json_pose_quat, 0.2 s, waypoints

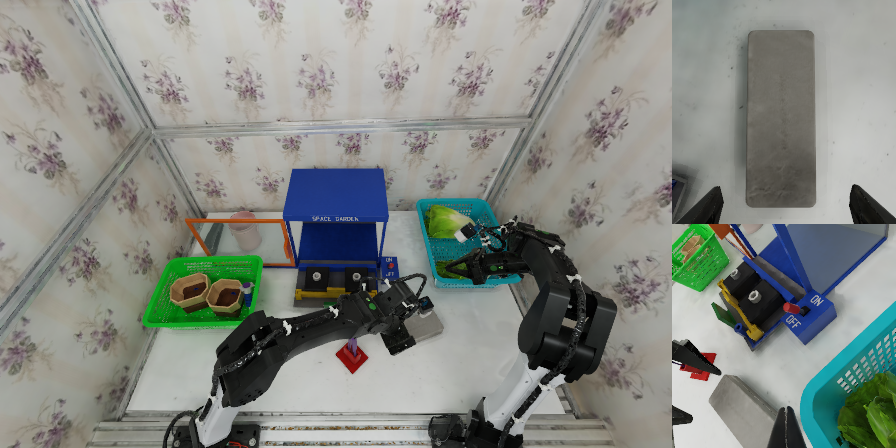R 375 -304 167, 27 78 -57, 72 -55 -42, 0. L 238 -154 82, 16 -46 -88, -95 -32 0, 83. Camera -60 -4 860, 66 2 -75, 0 -100 -3
{"right": {"position": [0.375, -0.304, 0.167], "rotation": [0.361, -0.832, -0.303, -0.291], "gripper": 0.000}, "left": {"position": [0.238, -0.154, 0.082], "rotation": [0.143, 0.788, -0.563, 0.204], "gripper": 0.083}}

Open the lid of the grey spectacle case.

{"right": {"position": [0.375, -0.304, 0.166], "rotation": [0.360, -0.834, -0.301, -0.291]}, "left": {"position": [0.247, -0.167, 0.066], "rotation": [0.144, 0.789, -0.561, 0.204], "gripper": 0.084}}
